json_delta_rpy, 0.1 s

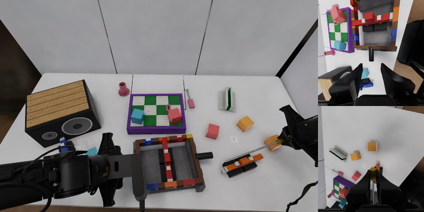R 254 -385 149, 28 0 -96, -90 -34 -26, 14. L 171 98 142, 36 -12 -92, -93 -11 -35, 49. Camera 3 -16 637, 61 1 -79, 1 -100 0

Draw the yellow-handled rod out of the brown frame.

{"right": {"position": {"x": -6.3, "y": 1.1, "z": -10.9}, "rotation": {"roll": 0.6, "pitch": 1.8, "yaw": 0.2}, "grip": 0.00}, "left": {"grip": 0.50}}
